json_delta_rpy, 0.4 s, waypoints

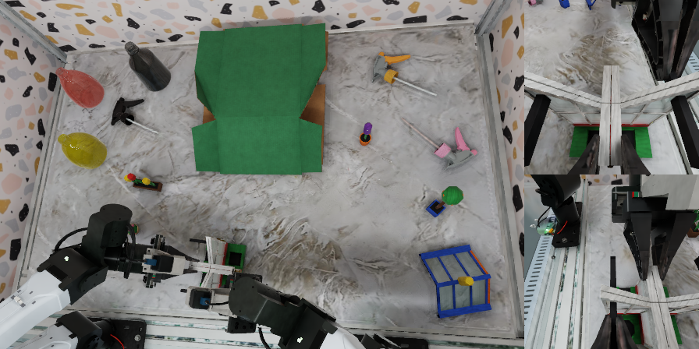R 104 9 120, 8 84 -53, 100 -10 0, 6. L 160 70 97, -8 -84 -53, -100 9 0, 18. Camera 146 -210 844, 27 18 -95, 4 -98 -17

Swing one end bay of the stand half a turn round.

{"right": {"position": {"x": 1.7, "y": -8.0, "z": 10.1}, "rotation": {"roll": 0.0, "pitch": -0.3, "yaw": 7.6}, "grip": 0.00}, "left": {"position": {"x": 11.7, "y": -3.2, "z": 9.0}, "rotation": {"roll": 0.1, "pitch": 0.1, "yaw": -4.3}, "grip": 0.00}}
